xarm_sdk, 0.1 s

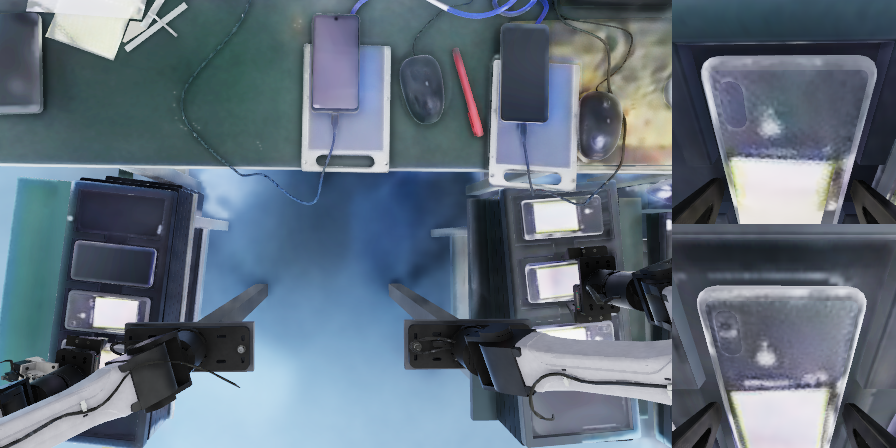R 90 -481 -128, 0 0 -100, -100 -7 0, 90. L -71 461 -153, 1 0 -100, 99 -12 1, 92. Camera 177 1 705, 3 -2 -100, -1 -100 2
right.set_servo_cartesian([89.8, -480.9, -127.5, 179.8, 0.3, -86.1])
right.set_gripper_position(835)
left.set_servo_cartesian([-71.0, 461.3, -153.4, 179.5, 0.0, 83.2])
left.set_gripper_position(846)

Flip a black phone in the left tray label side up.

right.set_servo_cartesian([90.1, -480.1, -118.7, 179.8, 0.3, -86.6])
right.set_gripper_position(850)
left.set_servo_cartesian([-70.6, 460.7, -144.6, 179.4, 0.4, 83.2])
left.set_gripper_position(849)
